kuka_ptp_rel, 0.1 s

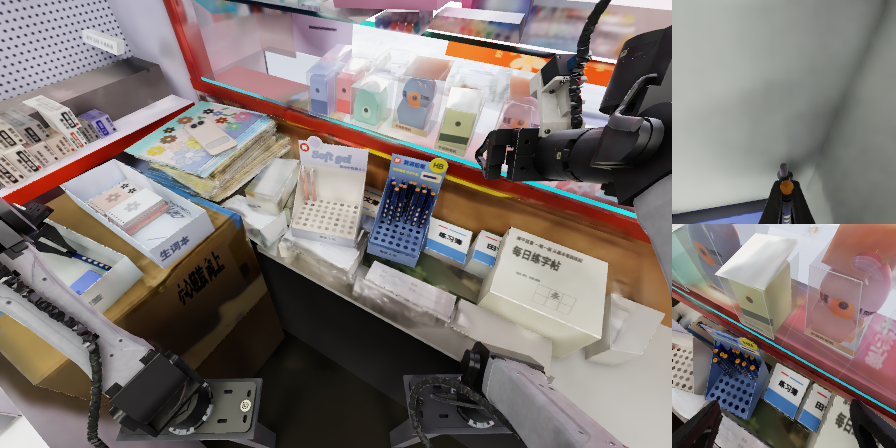R joints -18 53 65 -49 -14 -11, 277 -276 196, 82 0 -58, 0 -100 0, 93. L joints 55 129 115 -89 13 -11, 255 523 -11, 6 -30 -95, 92 -36 17, 8. Camera -82 2 454, 65 -2 -76, -2 -100 1

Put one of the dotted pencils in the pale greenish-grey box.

R: GRIP(93.2)
L: PTP_REL {A1 -0.06, A2 0.00, A3 -0.05, A4 0.04, A5 0.00, A6 -0.05}
L: GRIP(1.4)
